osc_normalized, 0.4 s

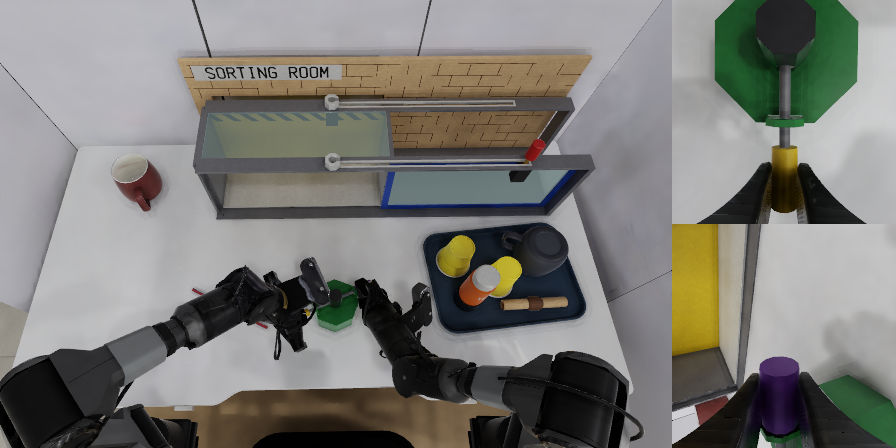R 260 -58 70, 80 34 -50, -45 -21 -87, 18. L 207 66 78, 12 -25 -96, -91 -42 0, 13. Camera 2 2 868, 45 -1 -89, 0 -100 1

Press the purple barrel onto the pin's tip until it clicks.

[-0.020, 0.033, -0.002, 0.000, 0.000, 0.000, 0.89, 0.027, -0.061, 0.001, 0.000, 0.000, 0.000, 1.00]
